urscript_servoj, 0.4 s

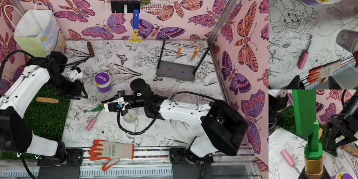R joints 52 89 44 24 -36 -45, 189 90 191, 1 96 -28, 85 14 51, 20. L joints -7 88 71 -75 25 -1, 243 204 157, -7 -43 -90, -7 -90 44, 43. Camera -93 -21 849, 47 -2 -88, -2 -100 2
servoj([0.9053, 1.5515, 0.7690, 0.4220, -0.6330, -0.7816]) # right
rq_move(200) # right
servoj([-0.1185, 1.5307, 1.2382, -1.3150, 0.4365, -0.0138]) # left
rq_move(138) # left

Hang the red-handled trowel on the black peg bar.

servoj([1.0124, 1.6922, 0.9217, 0.2787, -0.4910, -1.1843]) # right
rq_move(255) # right
servoj([-0.1019, 1.5560, 1.2799, -1.3678, 0.4720, 0.0182]) # left
rq_move(137) # left
